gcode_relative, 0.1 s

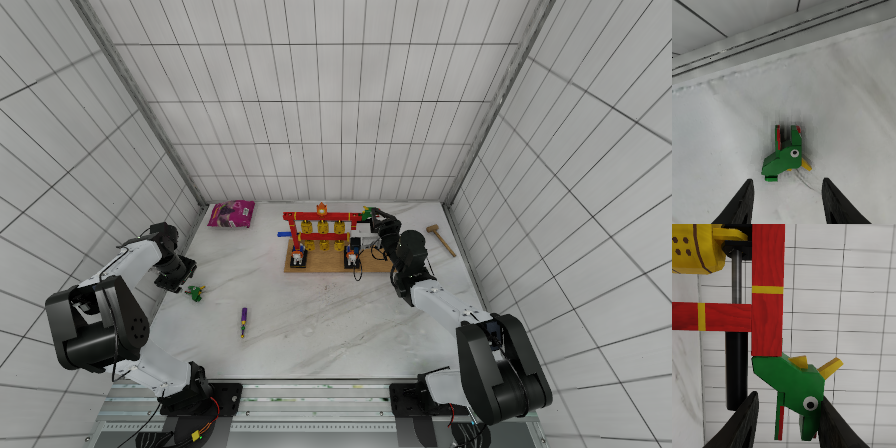R 434 -175 259, 93 36 2, -3 1 100, 41. L 303 444 75, 6 20 -98, 96 -27 0, 51. Camera -47 -62 794, 64 1 -77, 0 -100 -1

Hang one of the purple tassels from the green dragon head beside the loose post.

T1 G91 G1 X0.0 Y0.0 Z0.0 A0.0 B0.0 C0.0 S41.6
T2 G91 G1 X0.0 Y0.0 Z0.0 A0.0 B0.0 C0.0 S51.3
